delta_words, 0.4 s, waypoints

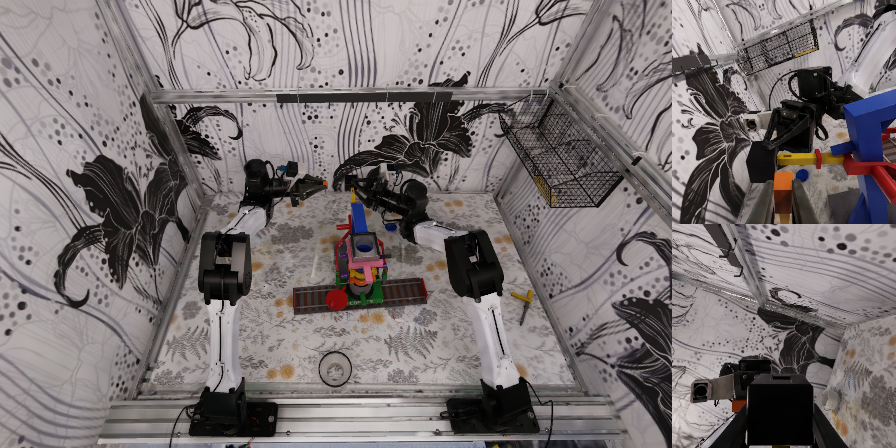R 54 669 706, -90 -16 41, -3 95 31, 40. L -45 625 663, 100 0 9, 8 34 -94, 12. Camera 897, -1 77 64, 100 1 0

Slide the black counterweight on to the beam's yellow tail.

R right 1 up 1 near 4 tipaway 1 close 40 L right 0 close 12
